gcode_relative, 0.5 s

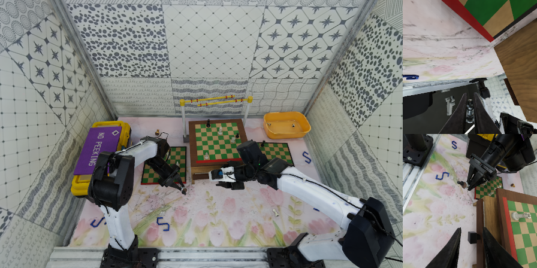R 244 -24 179, 15 69 -70, 94 11 31, 35. L 253 127 84, -37 -62 -69, 69 -68 25, 9. Camera -99 49 879, 63 -1 -78, 0 -100 1

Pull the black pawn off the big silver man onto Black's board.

T1 G91 G1 X-1.5 Y71.1 Z1.6 A-1.5 B-3.8 C7.6 S36.1
T2 G91 G1 X23.6 Y2.8 Z-2.0 A-1.8 B8.8 C9.0 S0.0
